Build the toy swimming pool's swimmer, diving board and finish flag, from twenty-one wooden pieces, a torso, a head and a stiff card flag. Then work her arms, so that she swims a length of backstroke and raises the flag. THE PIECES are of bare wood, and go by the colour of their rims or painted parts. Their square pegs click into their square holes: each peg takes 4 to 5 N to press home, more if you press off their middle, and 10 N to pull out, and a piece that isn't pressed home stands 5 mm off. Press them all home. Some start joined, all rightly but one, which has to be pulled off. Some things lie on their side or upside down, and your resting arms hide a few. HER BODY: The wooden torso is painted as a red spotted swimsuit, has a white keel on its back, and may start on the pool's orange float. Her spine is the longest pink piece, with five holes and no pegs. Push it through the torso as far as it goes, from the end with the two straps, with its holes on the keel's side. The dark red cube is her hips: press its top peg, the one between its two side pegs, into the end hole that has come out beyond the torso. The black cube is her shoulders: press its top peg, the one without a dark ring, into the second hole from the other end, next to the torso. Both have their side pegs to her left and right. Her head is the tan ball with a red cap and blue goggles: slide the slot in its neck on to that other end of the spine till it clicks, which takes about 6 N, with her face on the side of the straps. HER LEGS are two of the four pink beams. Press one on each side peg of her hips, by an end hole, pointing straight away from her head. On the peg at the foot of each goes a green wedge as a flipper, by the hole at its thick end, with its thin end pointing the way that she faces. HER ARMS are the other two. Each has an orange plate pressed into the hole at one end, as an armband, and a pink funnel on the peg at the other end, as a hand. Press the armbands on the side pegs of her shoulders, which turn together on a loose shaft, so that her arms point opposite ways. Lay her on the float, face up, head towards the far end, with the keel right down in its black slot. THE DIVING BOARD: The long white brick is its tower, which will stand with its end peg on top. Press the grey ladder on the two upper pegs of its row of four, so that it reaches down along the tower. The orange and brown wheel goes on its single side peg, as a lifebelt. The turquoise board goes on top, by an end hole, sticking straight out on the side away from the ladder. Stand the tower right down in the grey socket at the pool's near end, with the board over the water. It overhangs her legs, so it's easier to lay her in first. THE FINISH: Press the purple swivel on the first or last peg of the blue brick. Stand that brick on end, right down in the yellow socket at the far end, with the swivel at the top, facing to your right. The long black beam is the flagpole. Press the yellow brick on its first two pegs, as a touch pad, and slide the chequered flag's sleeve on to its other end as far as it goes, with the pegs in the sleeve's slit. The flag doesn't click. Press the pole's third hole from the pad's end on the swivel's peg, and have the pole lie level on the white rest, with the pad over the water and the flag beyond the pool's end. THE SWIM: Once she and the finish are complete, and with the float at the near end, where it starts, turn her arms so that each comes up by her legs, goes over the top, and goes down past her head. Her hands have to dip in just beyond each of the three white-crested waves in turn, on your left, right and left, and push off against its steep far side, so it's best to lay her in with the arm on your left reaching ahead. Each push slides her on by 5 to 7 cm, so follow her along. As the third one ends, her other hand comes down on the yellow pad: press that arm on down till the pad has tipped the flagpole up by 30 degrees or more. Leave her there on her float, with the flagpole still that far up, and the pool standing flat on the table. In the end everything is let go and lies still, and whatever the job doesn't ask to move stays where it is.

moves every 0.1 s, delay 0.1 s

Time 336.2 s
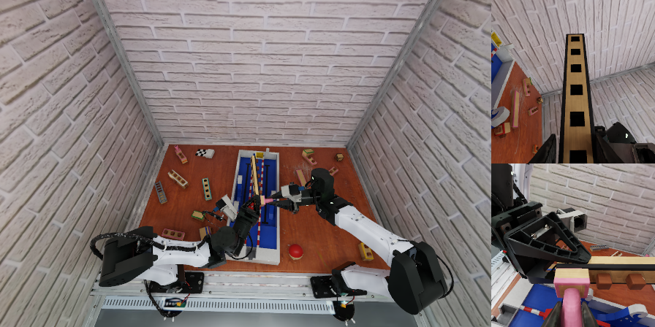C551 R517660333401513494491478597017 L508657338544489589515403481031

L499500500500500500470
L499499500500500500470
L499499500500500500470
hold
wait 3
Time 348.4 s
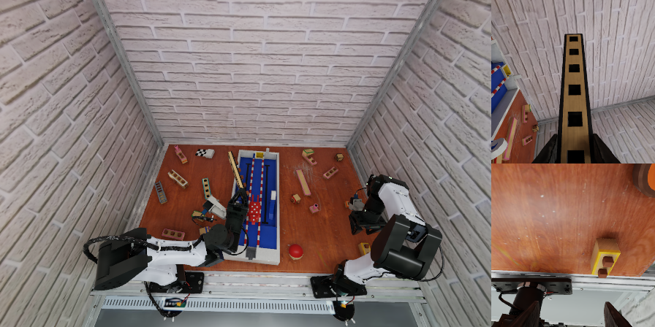C551 R613699314496596471600504498055 L495654342522487597509402485031

R521504486505499498500
R520506486505498498500
R518506488505499498500
R517507490505499497500
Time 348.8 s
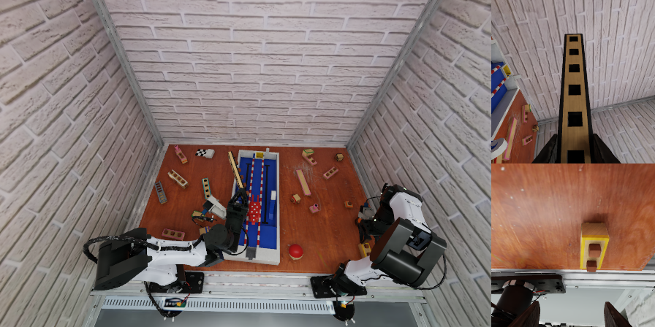C551 R619702307494595471600504493055 L495654342522487597509402485031

R514507494505497497500
R511505497505497497500
R511505498505497497500
R509505500505497497500
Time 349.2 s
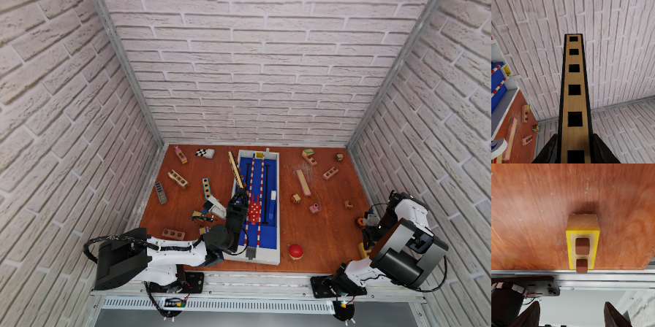C551 R622705304494596471600504492055 L495654342522487597509402485031

R508504500505497497500
R506504502505497497500
R506504503505497497500
R505502504504497497500
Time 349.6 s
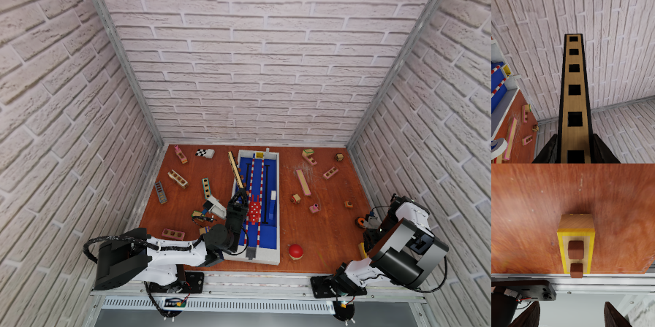C551 R623708303494596472600504492055 L495654342522487597509402485031

R505502504504498497500
R504502504504498497500
R503503503504498497500
R503503503503498498500
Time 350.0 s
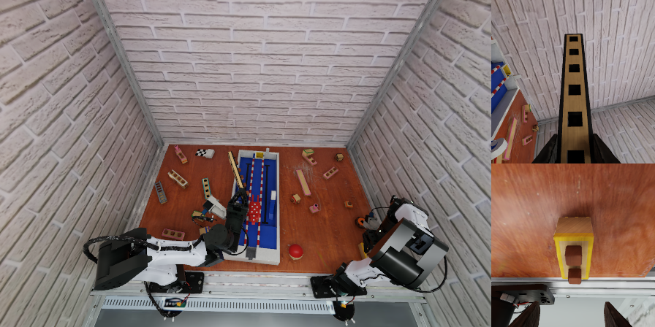C551 R623709302494596472600504492055 L495654342522487597509402485031

R504500504503497497500
R504498504504497497500
R503498504503498498500
R503498504503498498500
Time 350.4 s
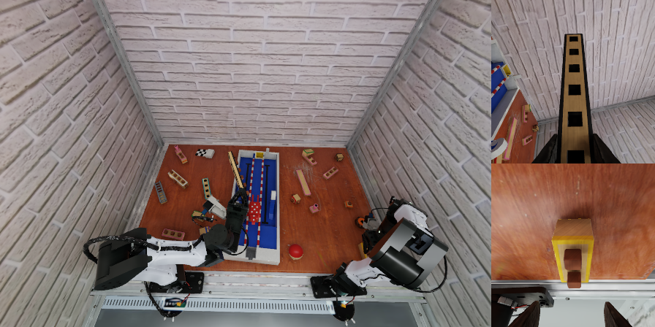C551 R623710302495596473600503492055 L495654342522487597509402485031

R503497504503498498500
R503497504503498498500
R503497504503498498500
R503497504503498498500
R503497504503498498500
R503497504503498498500
R502497503503498498500
R502498502
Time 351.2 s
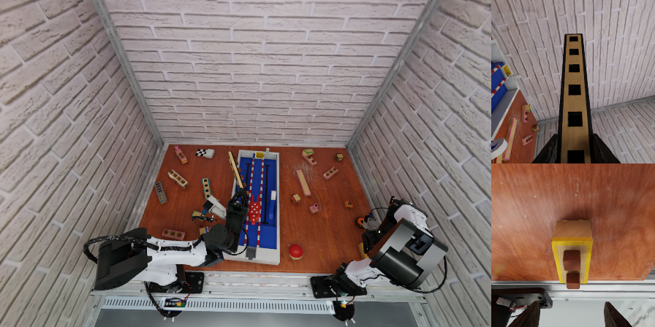C551 R624710303496597474600502494055 L495654342522487597509402485031

hold
hold
hold
hold
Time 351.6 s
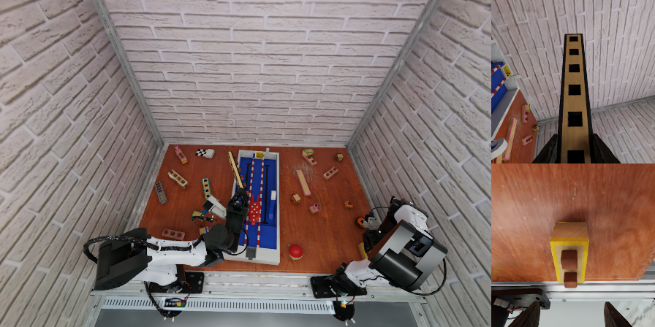C551 R624709303498597475600501495055 L495654342522487597509402485031

R499507498
R499514497
R499519496
R500521498
R502515500
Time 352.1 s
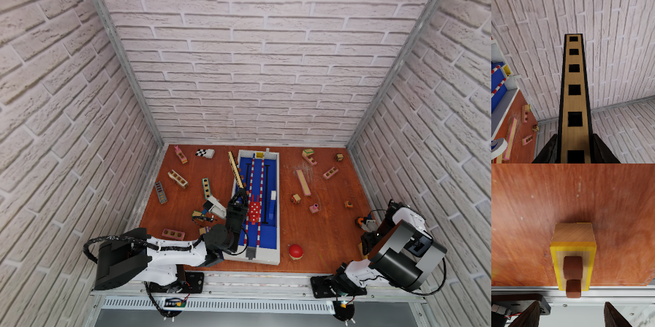C551 R623714302497597475600502495055 L495654342522487597509402485031

R502515501
R503514501
R501516499
R501512499
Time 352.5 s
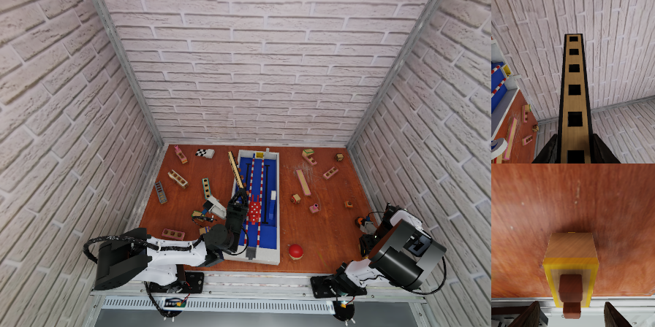C551 R623717302498597476600501495055 L495654342522487597509402485031

R501511499
R501511499
R500512498
R499513498
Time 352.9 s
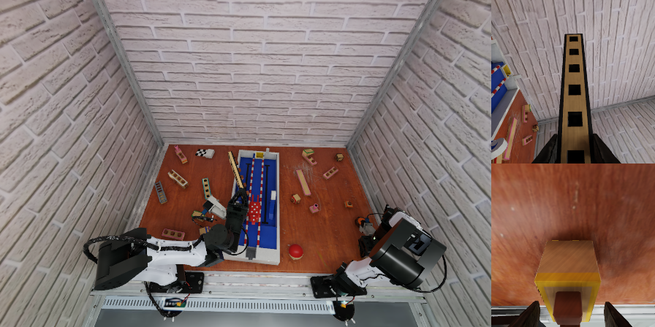C551 R624720301498597476600500495055 L495654342522487597509402485031

R500511498
R500509499
R500506499
R500504499
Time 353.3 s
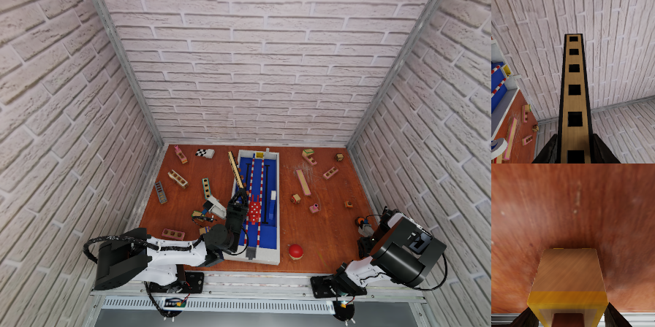C551 R624722301499597477600500495055 L495654342522487597509402485031

R499504499
R499504498497500502500
R499504498497500502500
R499503498498500502500
R499502499
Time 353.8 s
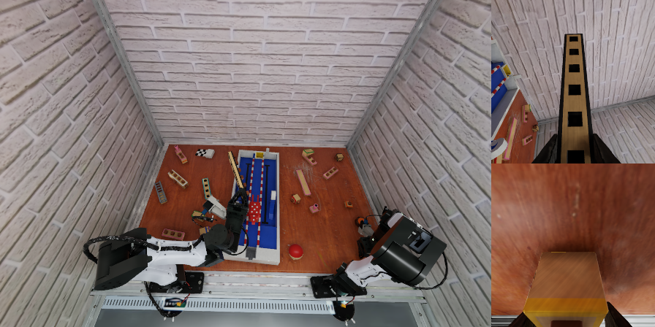C551 R624722301498597476600501495055 L495654342522487597509402485031

hold
hold
R499502499
R499502499
R499502499
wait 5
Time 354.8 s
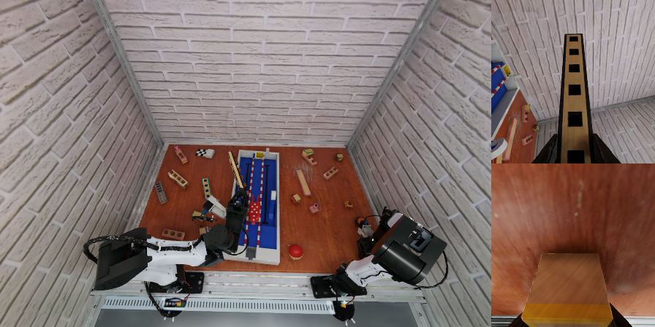C551 R623723301497597475600502495055 L495654342522487597509402485031

hold
R500500501500500500460
R500500501500500500460
R500499501500500500463
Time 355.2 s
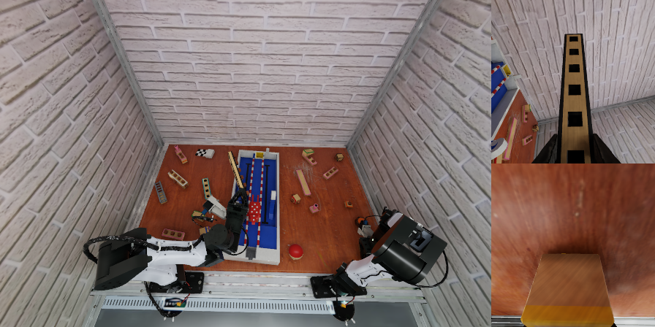C551 R623723301497597475600502495031 L495654342522487597509402485031

R501499501500500500470
R501499501500501500470
R501499501500501500470
hold
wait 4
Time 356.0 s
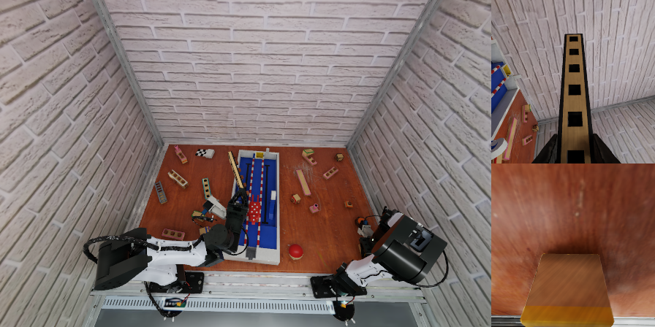C551 R623723301497597475600502495031 L495654342522487597509402485031

hold
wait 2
R500483502500499499490 L500503497499501499490
R500467503 L500506495498501498490
R497457517506492499490 L500510492497502497490
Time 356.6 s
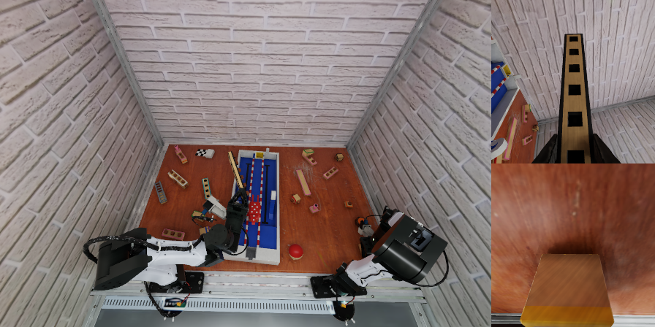C551 R624720301497597475600502494031 L495654342523488597509401485031

R493455528512485500490 L499512490496502496490
R483463540516476501490 L497513489495502496490
R477471549519471503490 L495513489495501495490
R472476554521467504490 L494512489495501494490
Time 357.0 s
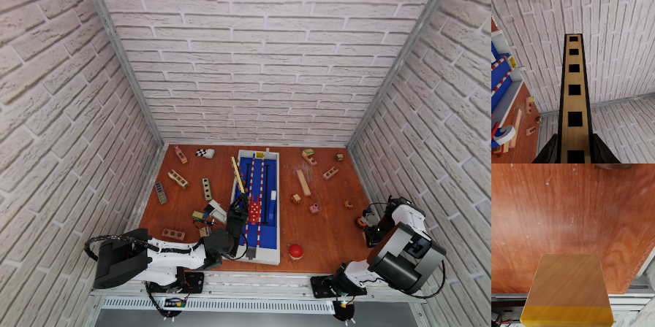C551 R624708313504599488599498512031 L496658339527491596506401489031

R471477557523466504490 L494512489495500494490
R469476559525466503490 L493511490496500494490
R467474561527465502490 L493509491496499494490
R464473561528465502490 L493508493496499495490
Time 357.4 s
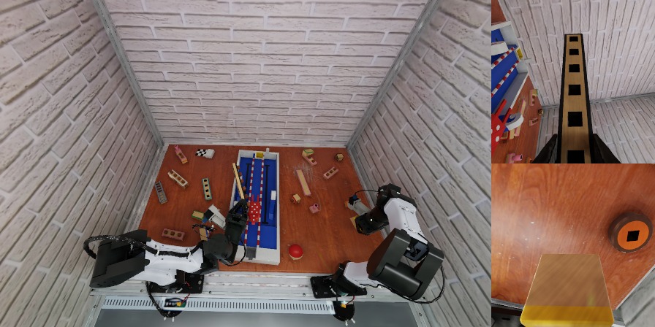C551 R615703327500600507590497542031 L496663335530494595503400493031

R461471561529464502490 L494506493496499494490
R457469558529464502490 L494506494497499495490
R454467556530464501490 L494507494497498496490
R450465552531464502490 L495506495497498497490
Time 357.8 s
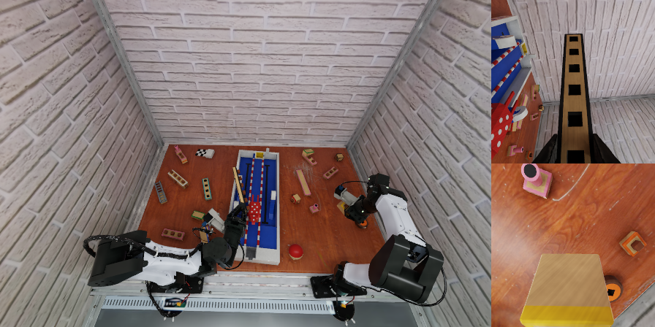C551 R604697342492596526572487569031 L495665333531496595500400495031

R447464549532464502490 L496504496498498497490
R444462544532464502490 L496504497498498497490
R441461540532463502490 L496504498498498498490
R439460534532463503490 L497503498498498498490
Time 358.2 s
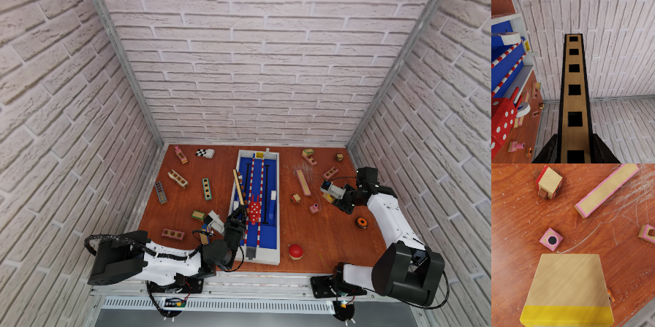C551 R589691354479588543546470584031 L496666332532496595498400497031

R437461529532463503490 L497504498498498498490
R435460523532464504490 L498504498498498498490
R433461517533464504490 L498504498
R433462509532464505490 L499504499
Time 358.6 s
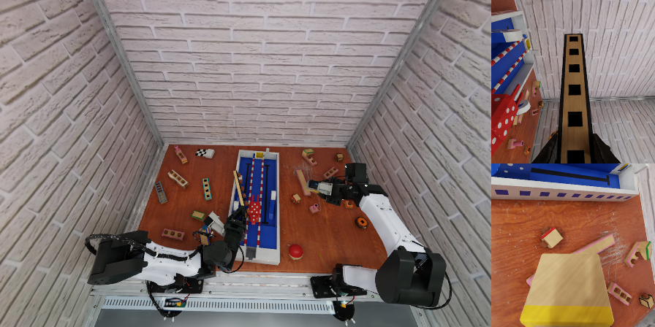C551 R572683361461576552517450585031 L496666331532497595496400498031

R433463504532464505490 L499503499
R434462498533464506490 L499501500
R434462493534464507490 L500499500
R436462486534464508490 L500498500499498498490
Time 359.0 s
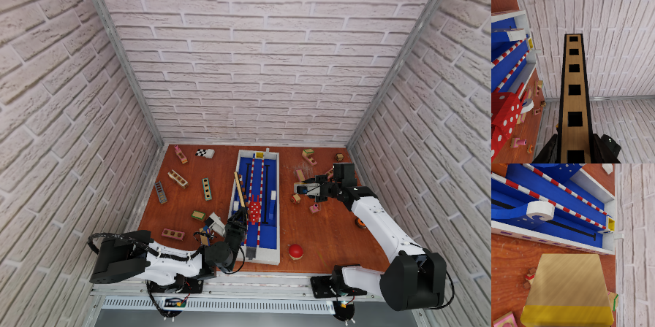C551 R553678361442563552492432573031 L496668331532498595498400499031

R436462481535464508490 L501497500499498497490
R439463475536464509490 L501496500499498497490
R441464470536465510490 L502495500500498497490
R445466465536466511490 L503495501500498498490
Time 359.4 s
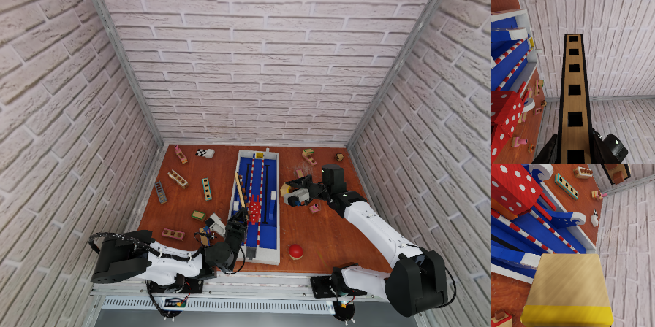C551 R535673356423547542476416549031 L497669330532498595498400499031

R448466462536467511490 L503494501500498497490
R457470462533470512490 L502491501500498496490
R464472464531474512490 L502491501500497496490
R472477470526479511490 L502492501500497497490
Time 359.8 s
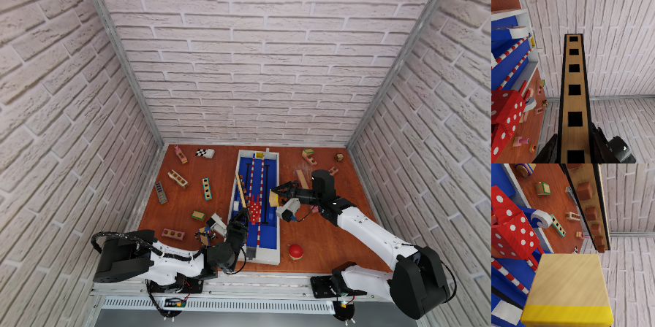C551 R521670346410534528472406521031 L498669331532499595498400499031

R475480474523483510490 L502493501500498497490
R479482480519487508490 L501493501500498497490
R481486483515489507490 L501492501500498497490
R484490487511492506490 L501492501500498497490
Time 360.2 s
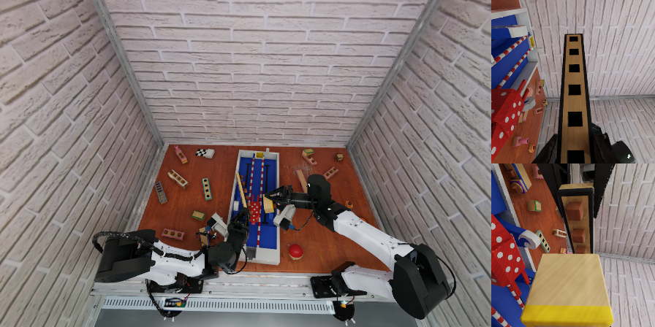C551 R515667341406526521475403504031 L498669331532499595498400499031

R485493490509494505490 L502493501500498497490
R487494491507496504490 L502494501500498497490
R489493493507497504490 L502494501500498497490
R491493495506498504490 L501493501500498497490
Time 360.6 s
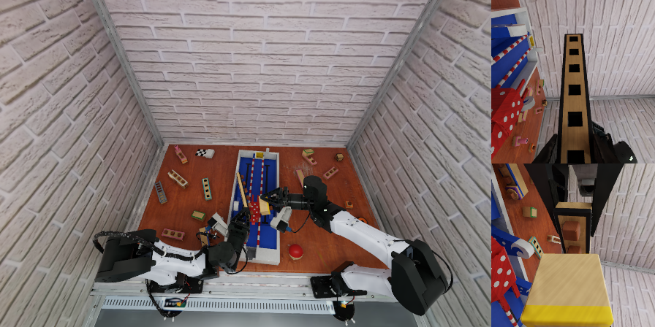C551 R511667339404524517476403500031 L499669331532499595499400499031

R492494497506499503490 L501492501500498496490
R493495497505499503490 L501492501500498496490
R495494497505499503490 L501492501500498496490
R496493498505499504490 L501492501500498497490
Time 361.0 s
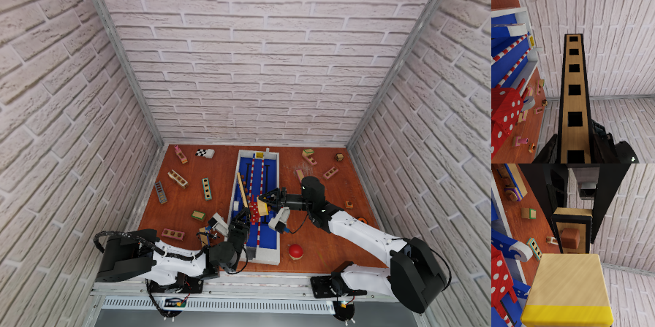C551 R510668339404524517476403500031 L499669331532499595499400499031

R497492497505499504490 L500493500500498497490
R497493497505499503490 L500493500500498497490
R497493497504499503490 L500493501500498497490
R497494497504499503490 L500493501500498497490
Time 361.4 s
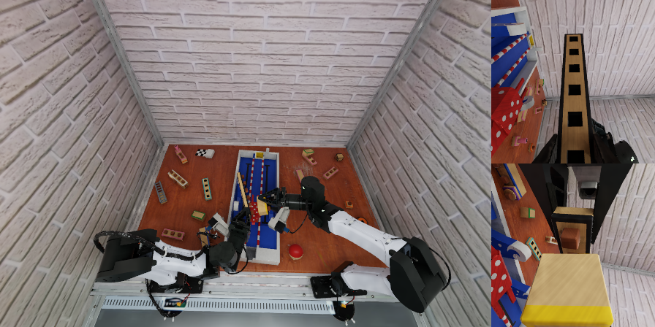C551 R510668339404523517476403499031 L499668331532499595498400499031

R497493497504499503490 L500493501500498497490
R497494497504499503490 L500493501500498497490
R497493497504499503490 L500493501500498497490
R497493497504499503490 L499495501500498497490
R497493497504499503490 L499497500
R497494497504499503490
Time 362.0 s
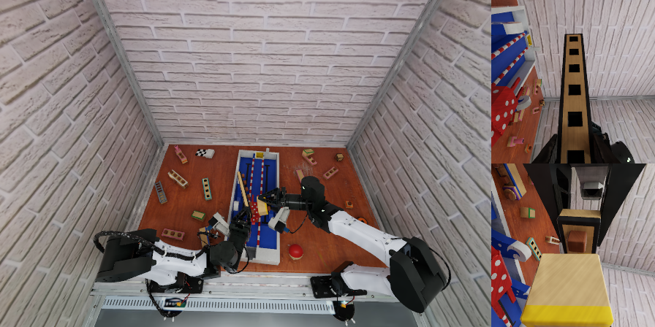C551 R510668339404523517476403499031 L500667331531498595497400499031

R497494497504499503490
R497494497504499503490
R498495497503499502490
R498496497503499502490
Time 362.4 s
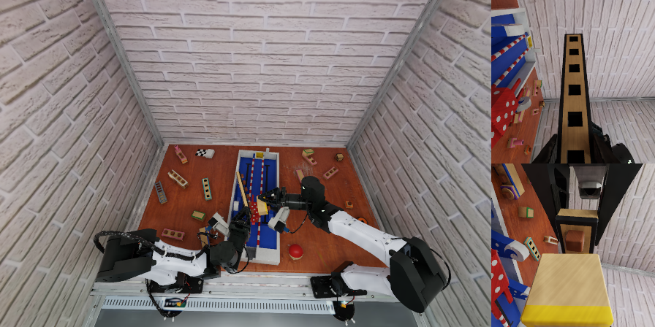C551 R510667339404522517477403498031 L499667331531498595496400499031

R498496497503499502490
R498496497503499502490
R498496497503499502490
R498496497503499502490
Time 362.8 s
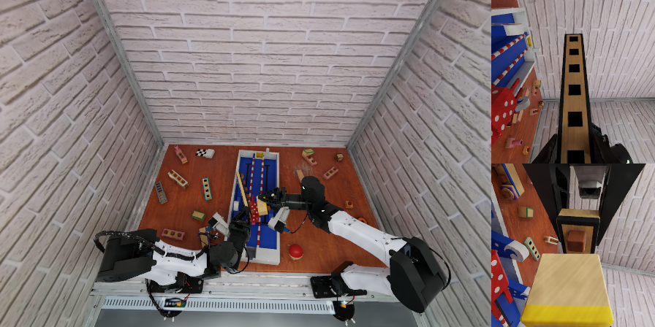C551 R510667339404522517477403498031 L499667331530498595495400499031

R498496497503499502490
R498497497502500502490
R499498498
R500497499
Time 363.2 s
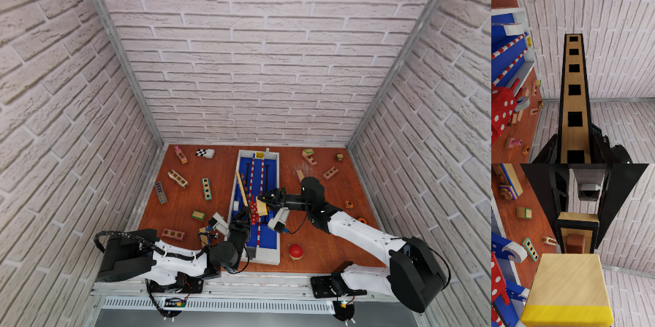C551 R509667338404521517478403496031 L499667331530498595495400499031

R501496500
R501497500
R501497500 L502501501499499500490
R501497500 L504501502498498499490
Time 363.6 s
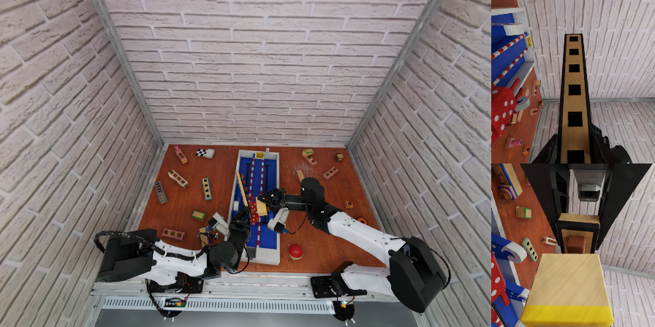C551 R509667339404521517478403496031 L499666331530498595495400499031

R501497500 L505502503498498500490
R501497500 L506503502
R501497500 L503505502499499503490
R501498500 L501505501499499503490
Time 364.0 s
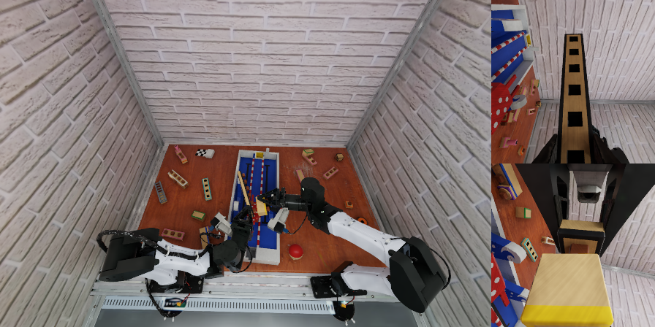C551 R509667339404521517478402496031 L502666331529498596493400500031

R501498499 L499504501
R501498499 L499503501
R500497499 L499503501
R500497500 L499503500
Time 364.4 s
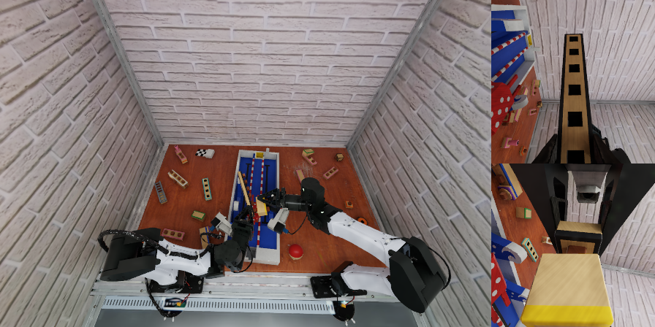C551 R509667339404521517478402497031 L502666331529499596493400501031

R500497500 L499503500
R500497499 L499503501
R500497499 L499502501
R500497499 L499503500
R500497499 L499502500
R500497499 L499502501
R500498499 L500502500
L499502500
L499502500
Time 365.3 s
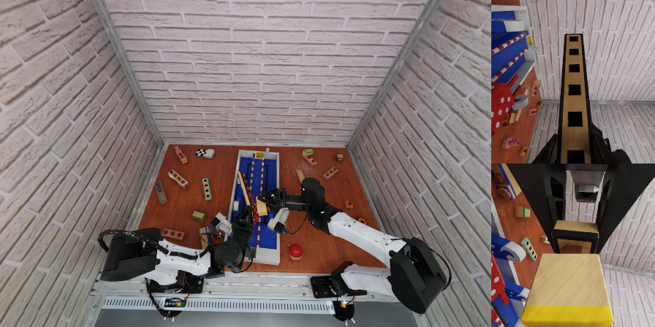C551 R509666339404520518479402496031 L501666331529499596493400501031

L499502500
L499503501
L499503501
L499502500
L499502500
L499502500
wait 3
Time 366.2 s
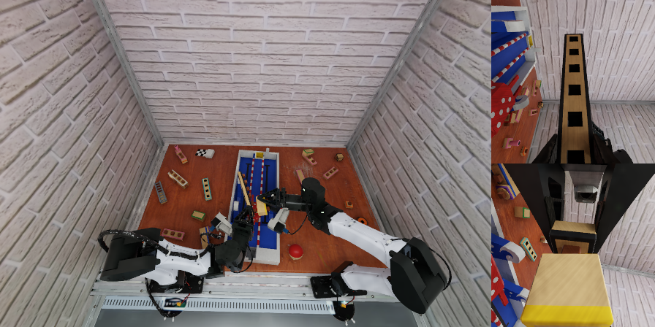C551 R509666338404520518479402496031 L502667331529499596494400501031

hold
hold
hold
hold
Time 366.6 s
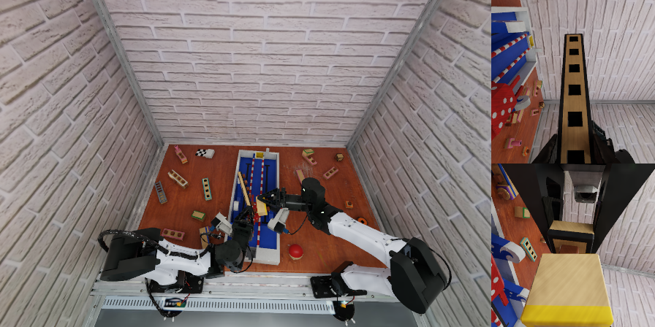C551 R509666338404520518479402496031 L502667331529500596495400501031

L502499501500501500490
L504499502500502500490
R499499499500499500490 L506498501500503500490
R499499498 L509497501500504500490
R498499497500498500490 L511496500501504499490
R498499496 L511496500501504499490
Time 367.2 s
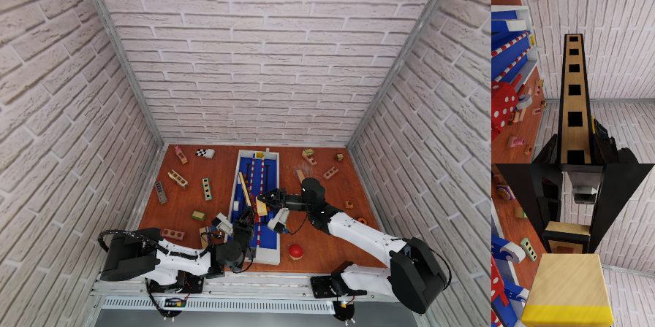C551 R509666338404520517479402496031 L503667331530500595496400501031

R498499497 L509497500501504499490
R498499497500497500490 L509497500501504499490
R498499497 L509497500501504499490
R498499496 L510497499501504499490
R499499497 L509497499501504499490
R499499497 L509496499501503499490
R499500498500498500490 L509494498501503499490
R499501499 L509493498501503498490
R500503500499500499490 L510490496501504498490
R501506502 L511488495501505497490
